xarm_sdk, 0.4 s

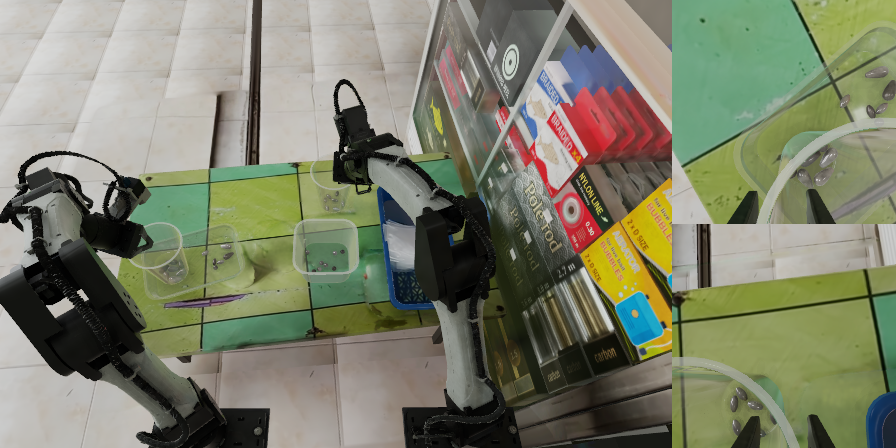R 532 -39 103, 54 7 -84, 0 -100 -8, 28. L 340 400 109, 36 -24 -90, -35 -93 11, 28. Camera -80 17 825, 54 -2 -84, -1 -100 2
right.set_servo_cartesian([532.2, -38.9, 103.4, -174.9, -32.7, -2.6])
right.set_gripper_position(251)
left.set_servo_cartesian([340.1, 399.5, 109.3, 173.2, -24.9, -17.8])
left.set_gripper_position(250)

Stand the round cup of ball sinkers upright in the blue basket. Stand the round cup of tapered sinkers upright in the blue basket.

right.set_servo_cartesian([533.6, -40.7, 106.2, -174.8, -32.8, -2.6])
right.set_gripper_position(0)
left.set_servo_cartesian([344.7, 402.3, 111.0, 174.4, -25.5, -17.6])
left.set_gripper_position(0)
